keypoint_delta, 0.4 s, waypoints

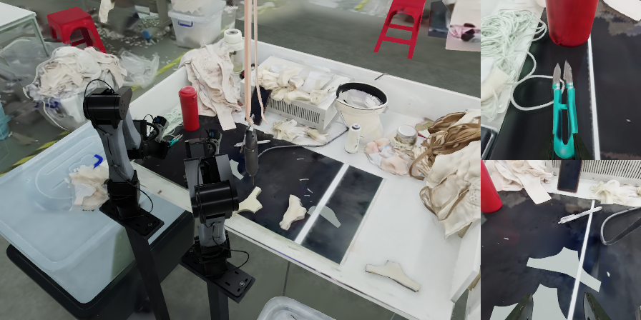R -77 832 908, 24 46 85, 96 -1 -27, 44. L -281 926 1088, 38 56 74, 90 -2 -44, 16. Camera 944, 0 68 74, 100 0 0

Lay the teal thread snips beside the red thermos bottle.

R500497661627505459572521398 L500501507490500506497499500
